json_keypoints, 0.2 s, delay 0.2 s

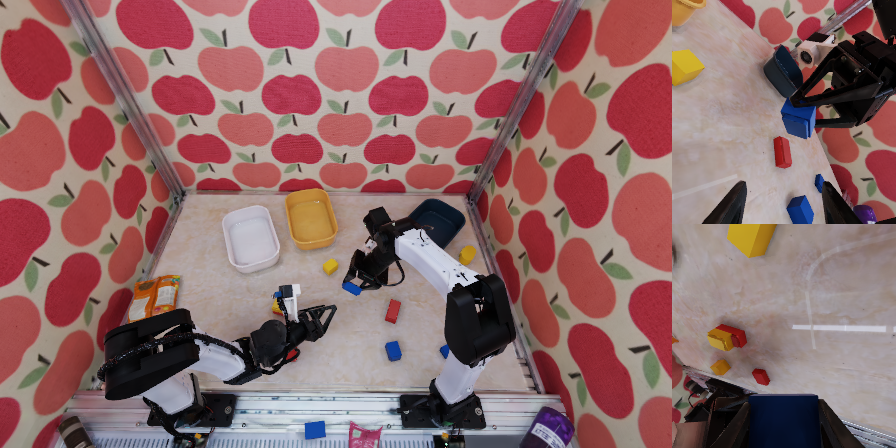R 286 -93 138, -9 48 -87, -24 -86 -45, 47. L 215 -19 126, 66 -73 -17, -34 -50 80, 55. Camera -115 -41 894, 63 0 -78, 0 -100 1
{"right": {"points": [296.2, -150.9, 242.3, 293.6, -64.5, 152.5, 277.8, -121.8, 122.6]}, "left": {"points": [134.8, 68.6, 146.7, 201.8, -37.4, 156.3, 227.2, 0.0, 96.1]}}

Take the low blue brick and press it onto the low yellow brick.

{"right": {"points": [296.6, -150.0, 253.7, 279.7, -55.1, 176.7, 262.7, -99.9, 146.2]}, "left": {"points": [147.3, 48.8, 162.0, 208.7, -58.2, 186.9, 241.7, -26.3, 126.1]}}
